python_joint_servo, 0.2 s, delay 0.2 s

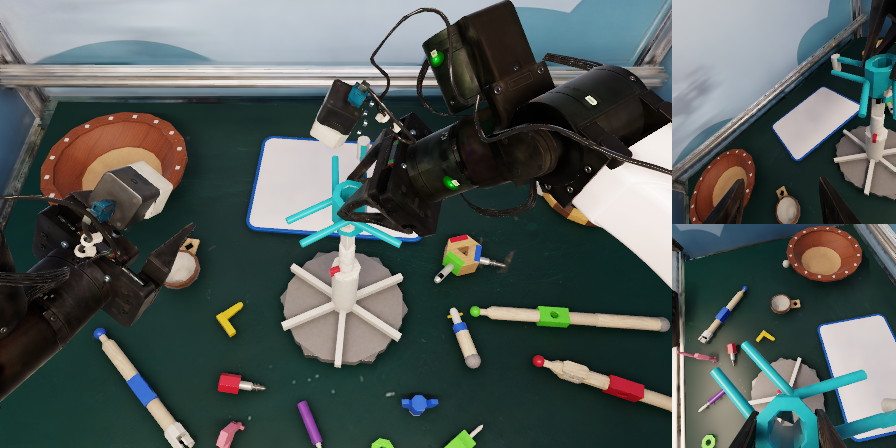R joints 33 94 100 -59 -28 -33, 308 -17 288, 20 68 -71, 96 -27 1, 36. L joints -29 44 52 -25 -3 23, 263 170 320, 86 -42 -30, -51 -76 -40, 55. Camera 4 10 703, 54 -1 -84, -1 -100 1
right.servo_j([0.569, 1.643, 1.747, -1.022, -0.488, -0.573])
right.gripper.move(0.036)
left.servo_j([-0.511, 0.763, 0.905, -0.444, -0.053, 0.407])
left.gripper.move(0.055)

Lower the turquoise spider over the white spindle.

right.servo_j([0.569, 1.631, 1.668, -0.941, -0.490, -0.572])
right.gripper.move(0.000)
